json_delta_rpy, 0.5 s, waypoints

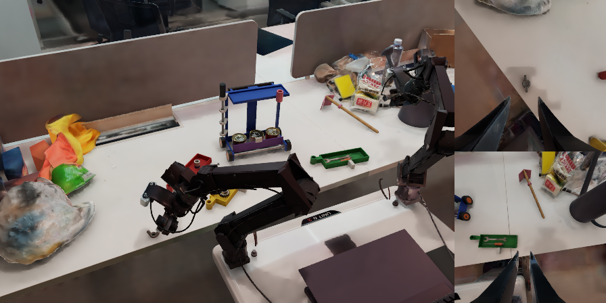R 214 -380 226, 56 -6 -82, -11 -99 0, 17. L 159 462 64, 35 46 -82, 80 -60 1, 43. Camera -663 619 930, 73 -32 -60, -40 -92 0

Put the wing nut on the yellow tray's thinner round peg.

{"right": {"position": {"x": 0.1, "y": 0.0, "z": -0.2}}, "left": {"position": {"x": 20.0, "y": 26.7, "z": -50.3}, "rotation": {"roll": 0.1, "pitch": 1.8, "yaw": 5.9}, "grip": 0.51}}
